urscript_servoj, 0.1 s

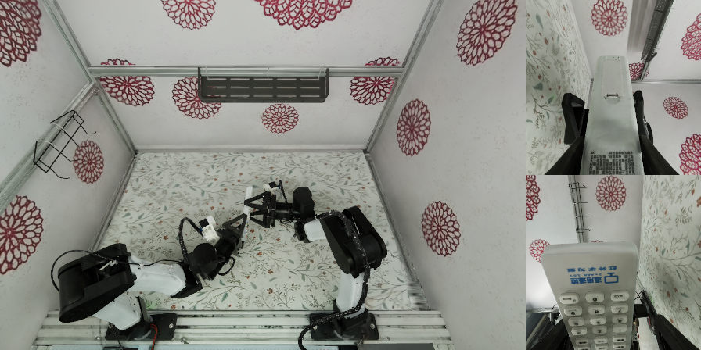R joints 21 108 42 62 -64 90, 316 -17 170, 7 100 -2, -4 -2 -100, 75. L joints -61 91 24 66 -30 -91, 261 -1 181, 85 -53 -1, 1 -1 100, 49. Camera -127 -62 887, 64 0 -77, 0 -100 0
servoj([0.3701, 1.8767, 0.7286, 1.0735, -1.1173, 1.5763]) # right
rq_move(49) # right
servoj([-1.0579, 1.5800, 0.4164, 1.1444, -0.5212, -1.5807]) # left
rq_move(121) # left

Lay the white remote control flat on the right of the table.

servoj([0.3697, 1.8732, 0.7495, 1.0933, -1.0930, 1.5919]) # right
rq_move(47) # right
rq_move(239) # left
